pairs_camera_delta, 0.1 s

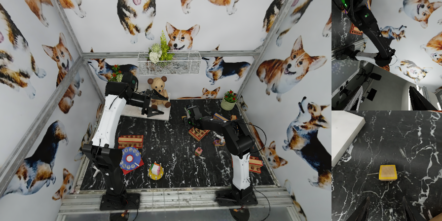R 157 72 1043, -21 0 98, 95 -22 21, 49. L -11 -20 633, 96 22 14, 26 -85 -46, 67. Camera 884, 0 -65 -76

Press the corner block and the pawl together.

R: position x=-1 y=-14 z=+6 rotation rx=+2.8 ry=+0.0 rz=+0.0 | L: position x=+0 y=+0 z=+0 grip=+1
